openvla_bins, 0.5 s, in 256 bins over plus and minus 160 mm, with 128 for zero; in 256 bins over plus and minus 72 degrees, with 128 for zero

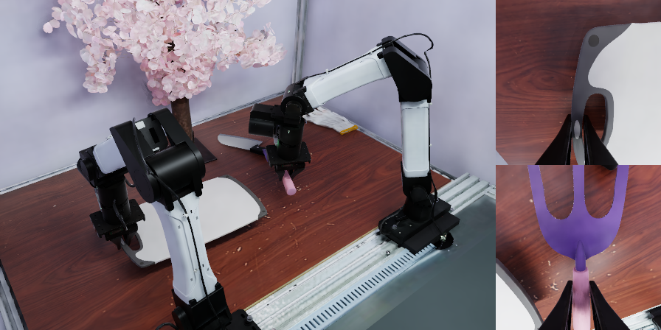R 99 28 1185, -1 67 74, 99 -11 12, 21. L -283 175 1024, -5 76 65, 85 -31 43, 17. Camera 788, 0 -81 -58

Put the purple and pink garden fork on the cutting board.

121 137 110 128 80 92 0 201 114 150 127 122 125 0
